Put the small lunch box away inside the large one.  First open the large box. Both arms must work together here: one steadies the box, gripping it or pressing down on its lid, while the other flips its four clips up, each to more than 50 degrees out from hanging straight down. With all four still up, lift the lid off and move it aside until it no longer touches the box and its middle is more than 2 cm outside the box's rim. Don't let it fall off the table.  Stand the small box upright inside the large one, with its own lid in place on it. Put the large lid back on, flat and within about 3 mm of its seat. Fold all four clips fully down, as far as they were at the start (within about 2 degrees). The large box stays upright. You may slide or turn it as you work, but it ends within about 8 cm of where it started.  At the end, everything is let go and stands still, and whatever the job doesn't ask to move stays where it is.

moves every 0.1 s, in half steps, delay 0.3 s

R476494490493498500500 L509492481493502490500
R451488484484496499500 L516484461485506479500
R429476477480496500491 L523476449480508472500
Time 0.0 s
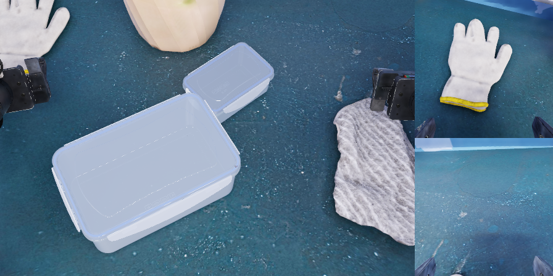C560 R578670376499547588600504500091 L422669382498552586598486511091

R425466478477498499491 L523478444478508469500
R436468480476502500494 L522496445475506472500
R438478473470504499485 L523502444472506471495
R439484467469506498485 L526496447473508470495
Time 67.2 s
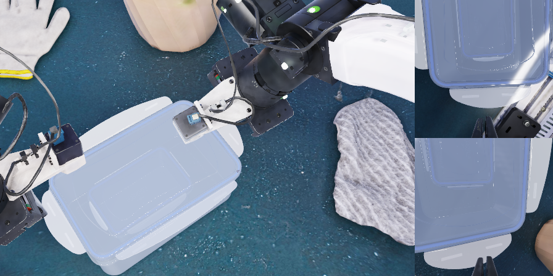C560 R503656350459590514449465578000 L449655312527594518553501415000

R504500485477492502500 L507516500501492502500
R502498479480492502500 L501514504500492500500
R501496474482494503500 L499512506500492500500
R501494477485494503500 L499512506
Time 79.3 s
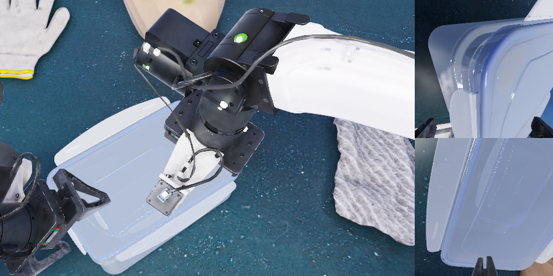C560 R495655333480597511418477553000 L459667316557576531563435542089

L536480546527524458500
L534476540528528457492
L532472534531530458492
R500512500 L510466525532528459491
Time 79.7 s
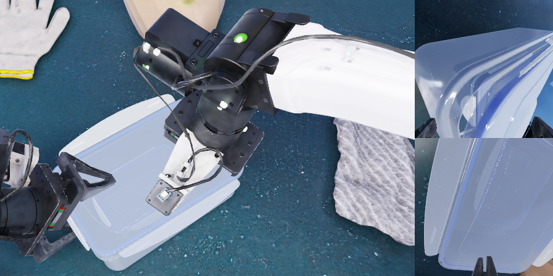C560 R495655333480597511418477553000 L461668323566568533554427542089

R500524500 L492462513536526461500
R500538500 L474456504534522468495
R497544502 L466456490530522476500
R509548496497500492500 L479466485521520485500
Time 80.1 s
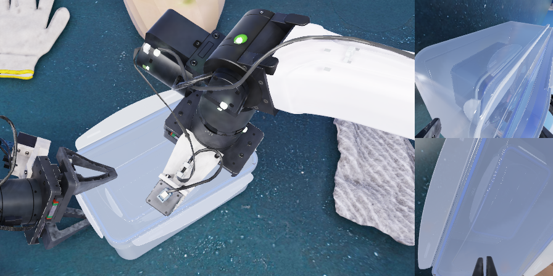C560 R495656333480597511418477553000 L462668326579554529543417536080

R519548489492500486500 L495472486517518490500
R519538489492500486500 L507484485515516494500
R524542485490500483500 L505488494513510498500
R530550481486500478500 L501490502512504499500
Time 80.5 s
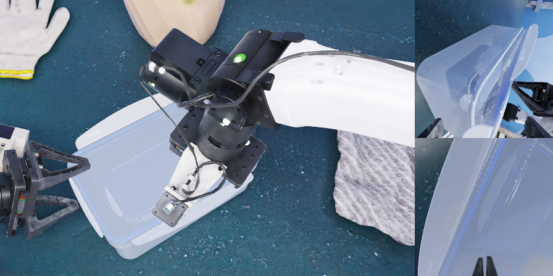C560 R497662332482598510418479553000 L456664327586542529535410527076

R537554476484500475500 L499490506510502500500
R541558475483500473500 L499492506507500500500
R543562474483500473500 L499494506
R546566472481500470500 L499496506
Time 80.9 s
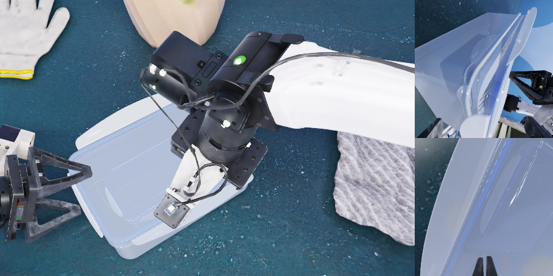C560 R497662332482598510418479553000 L458663325588540525535409522076

R551570468479500468500 L498498504
R554572466478500466500 L498500504
R557576463477500465500
R557576463477500465500
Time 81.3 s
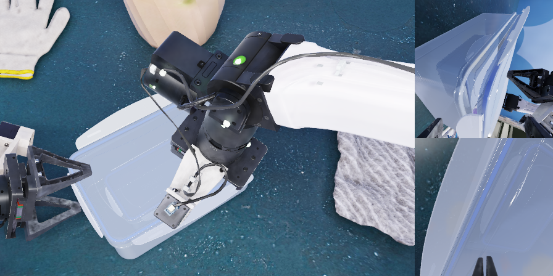C560 R497662332482598510418479553000 L458662325588539526535408520076

R557576463477500465500
R557576463477500465500
R557576463477500465500
R557576463477500465500
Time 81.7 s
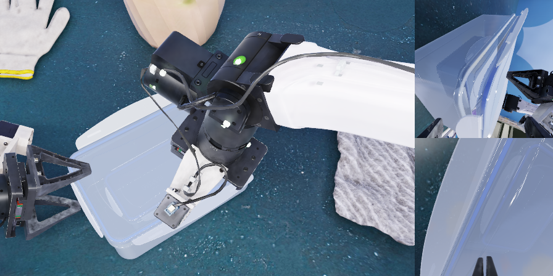C560 R497662332482598510418479553000 L458662326588539527535408519076

R557576463477500465500
R557576463477500465500
R557576463477500465500
R566584458475500459500 L502500496
R575592451472500454500 L504500492502498499500
R585598446469500451500 L506500488
R593606440466500446500 L507504483499498498500
R591604442466500446500 L507512483493498497500
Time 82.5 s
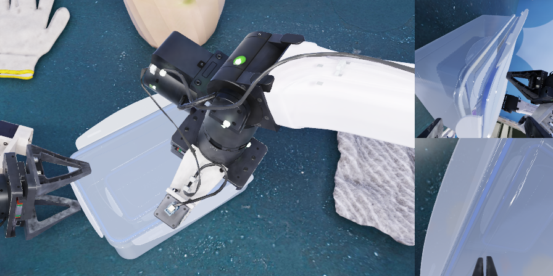C560 R497662332482598510418479553000 L457661326588539527534408520076

R589600443467500447500 L507516483492500499500
R589600443467500447500 L505518486492500499500
R589598443467500447500 L513516493
R589600443467500447500 L513516493
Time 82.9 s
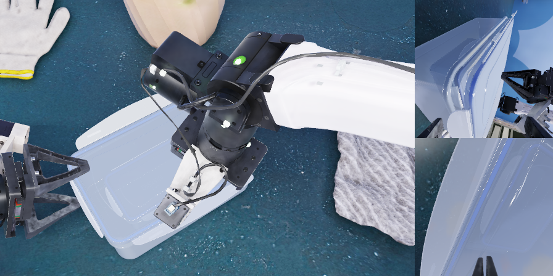C560 R497663332482598510418479553000 L458659326588537530533407517076

R589598443467500447500 L509516496
R589598443467500447500 L509514506
R589598443467500447500 L513494508506502501500
R589598443467500447500 L518470512513506498500
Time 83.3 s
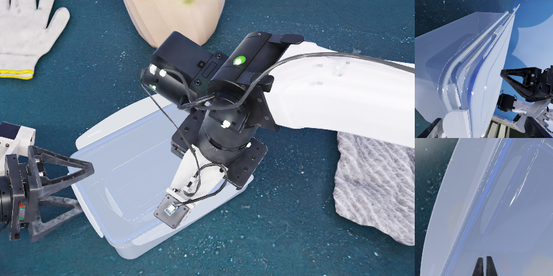C560 R497663332482598510418479553000 L459659325589536528531407519076

R589598443467500447500 L514466509514504495500
R589598443467500447500 L513462508517506493500
R588598441467500447500 L507462503517506493500
R588598444468500449500 L502462499516508491500
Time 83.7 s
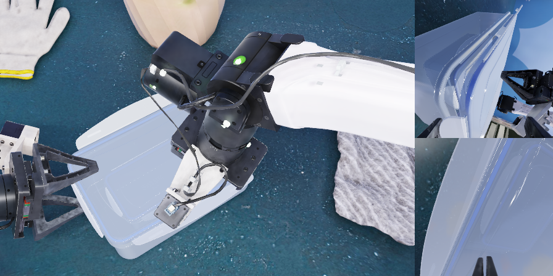C560 R497663332482598510418479554000 L460660325589537528532408521076

R588598444468500449500 L498460497517508490500
R587598442467500447500 L495458494517510490500
R588600441467500447500 L501458494517510490500
R588598441467500447500 L505460496519512492500
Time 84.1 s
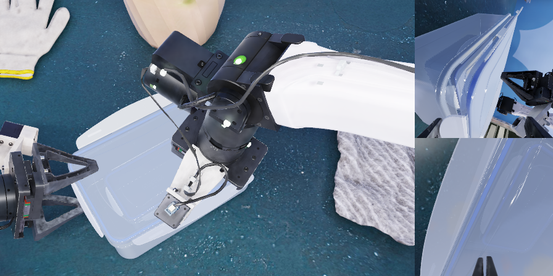C560 R497663332482598510418479554000 L460659325588537529532408522076

R588596441468500449500 L504458495519512492500
R588598441467500447500 L505460496516510491500
R588600441467500447500 L508460497517510490500
R588600441467498447500 L510462497517510490500
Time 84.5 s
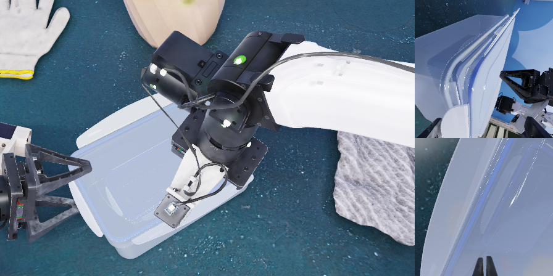C560 R497663332482598510418479554000 L458659325588537530532408521076

R588600441467498447500 L510464497515510489500
R588600441467500447500 L509464499515510489500
R588600441467500447500 L510464497515510489500
R587598442467500447500 L505462496515510489500
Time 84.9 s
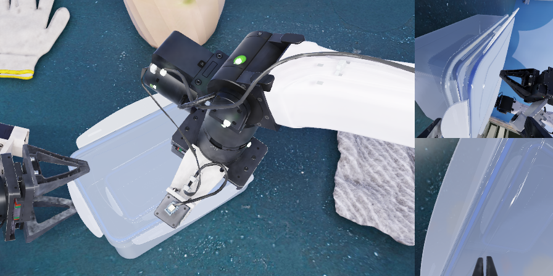C560 R497663332482598510418479554000 L458658325588537530532408521076

R587598442467500447500 L502460496512508489500
R587598442468500449500 L501462494509506491500
R585596444469498451500 L500466490503506493500
R583596445469498451500 L501472487498504497500
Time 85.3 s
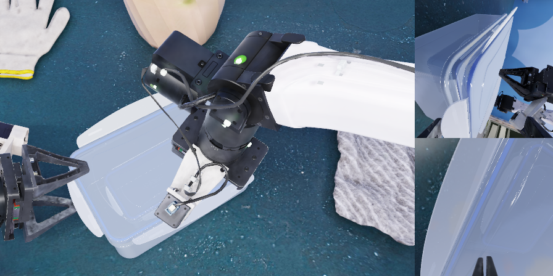C560 R497662332482598510418480554000 L458657324588537530532407519076

R583600445468498449500 L493480483494504499500
R581600444468498449500 L487490475493504500500
R569582452472500458500 L478492469490502500500
R562568455476500463500 L474496457486504501500
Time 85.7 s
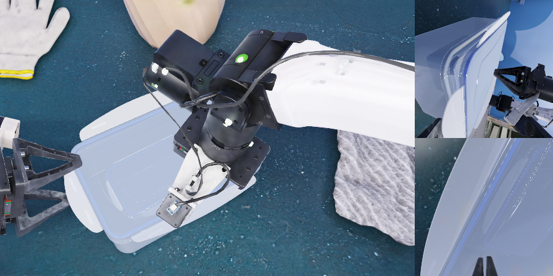C560 R498662332483598510418480554000 L456653325588537531533407516076

R550554464480500472500 L486510453491514514500
R541542471484500477500 L505520449496528525500
R522522482491498487500 L517530448502536533493
R505502494498500497500 L510538456502536540493
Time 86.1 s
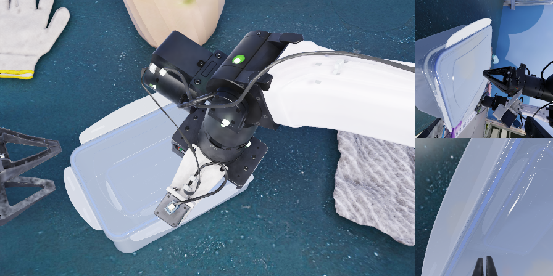C560 R497663332483598510418480554000 L451646326587534535531406514076

R500498497497500500500 L501544464494526536500
R502480496 L498548467495524538491
R504464495 L497550468496526542491
R502454489500500497500 L497552468500530547486
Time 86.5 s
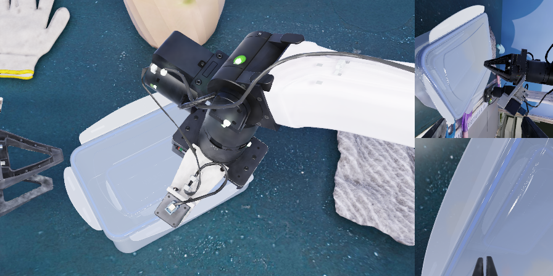C560 R497663332482598510418480554000 L453644323588539527542409498070

R498448484 L493550473505530551490
R502450472505500496500 L490552475506528553486
R503454463505500494500 L486552478509528553491
R504460455509500491500 L483552480510528555486
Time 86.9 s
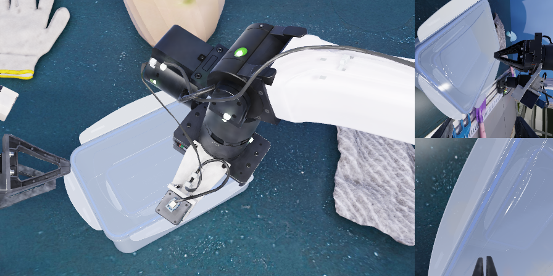C560 R498660332483598510418481554000 L455645322585549518552416484055

R506466454510502493500 L480554482513526555490
R508474453513502493500 L478554484514526557485
R510484453511502495500 L475554486514524557490
R514500455511504495500 L476552490517524557485
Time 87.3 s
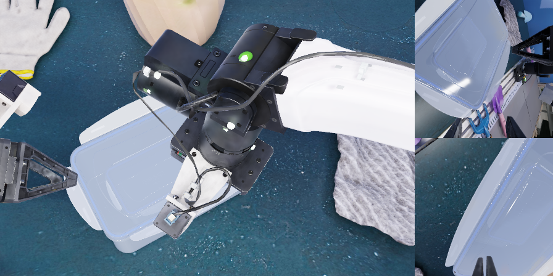C560 R498654326485598511417481552000 L457646320578561511561429465037

R517512458510504493500 L473552493517524557490
R511516465511504495500 L471550494519524558487
R503516473513504498500 L467548499521522556492
R499510486512504499500 L466546500515512548500
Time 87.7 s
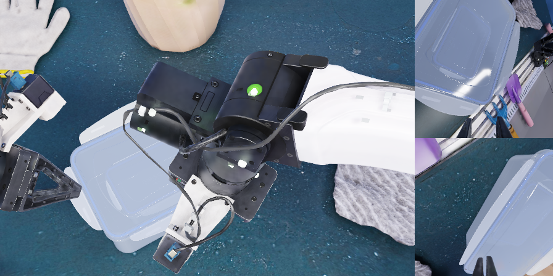C560 R498651317484598516415479549000 L459648317568573507564445447018

R497510492511504502500 L465546503515510548493
R495510496512502503500 L466544505517510547493
R495512496512502503500 L468540503516510545500
R492512499511500505500 L466540507517508544500
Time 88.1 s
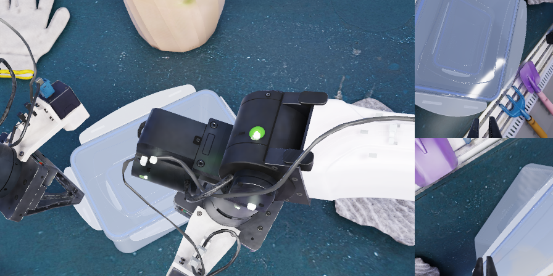C560 R500654312486597519415479548000 L460650316558581507563461433003

R488512504511500505500 L464540509517510544500
R488512504511500505500 L467540509517510544500
R490506503510500503500 L468540511522514548500
R491502504507500503500 L468540511527516552500
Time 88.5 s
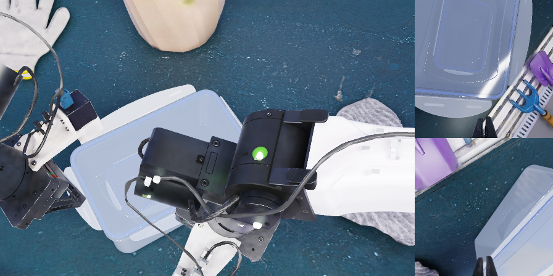C560 R500656311485596523415476546000 L461651315549587509559474424000

R494498505506502501500 L465536513523510545500
R495498504 L461532518517500537500
R497498502 L459528522512492531500
L461526518509492526500
